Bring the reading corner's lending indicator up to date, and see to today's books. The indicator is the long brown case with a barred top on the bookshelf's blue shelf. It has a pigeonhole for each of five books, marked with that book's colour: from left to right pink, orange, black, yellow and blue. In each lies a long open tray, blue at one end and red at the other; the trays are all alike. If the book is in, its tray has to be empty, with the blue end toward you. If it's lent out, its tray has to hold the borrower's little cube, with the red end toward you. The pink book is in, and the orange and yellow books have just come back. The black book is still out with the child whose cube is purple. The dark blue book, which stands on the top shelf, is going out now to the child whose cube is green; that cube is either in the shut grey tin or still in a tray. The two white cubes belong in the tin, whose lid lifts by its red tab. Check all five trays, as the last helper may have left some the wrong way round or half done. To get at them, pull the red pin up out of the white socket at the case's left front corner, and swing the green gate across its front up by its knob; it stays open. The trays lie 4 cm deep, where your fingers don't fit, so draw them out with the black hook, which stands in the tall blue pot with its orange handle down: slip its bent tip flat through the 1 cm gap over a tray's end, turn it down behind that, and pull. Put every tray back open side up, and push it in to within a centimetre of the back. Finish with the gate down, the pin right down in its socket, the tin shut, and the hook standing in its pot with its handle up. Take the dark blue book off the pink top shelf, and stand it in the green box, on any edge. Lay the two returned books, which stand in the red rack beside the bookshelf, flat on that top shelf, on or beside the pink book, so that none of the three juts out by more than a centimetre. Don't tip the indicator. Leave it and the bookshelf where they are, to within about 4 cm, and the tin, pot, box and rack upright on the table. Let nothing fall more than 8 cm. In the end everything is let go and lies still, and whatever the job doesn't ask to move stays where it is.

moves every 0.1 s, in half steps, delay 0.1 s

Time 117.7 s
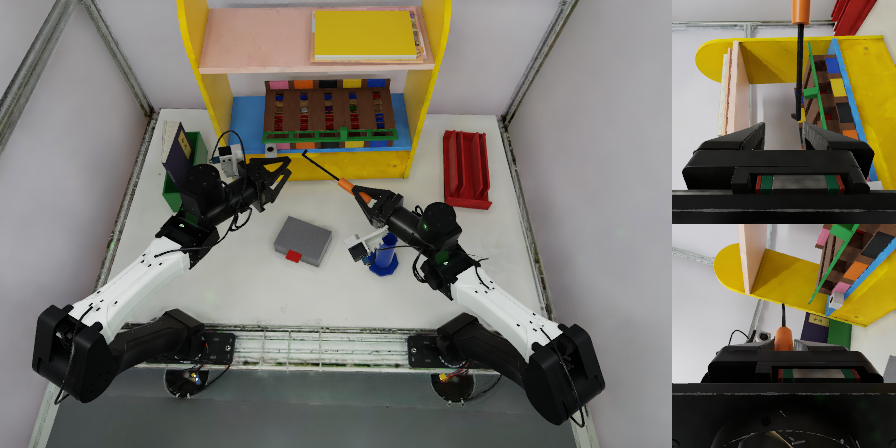C561 R513667362419500559514597518018 L469665378572507569495600495035

R495560488485512513490 L420540492490478504500
R482556499483516517490 L420538492490476504500
R474556505481520519490 L414542496490472504500
R474544509483522519490 L414542496488472505500
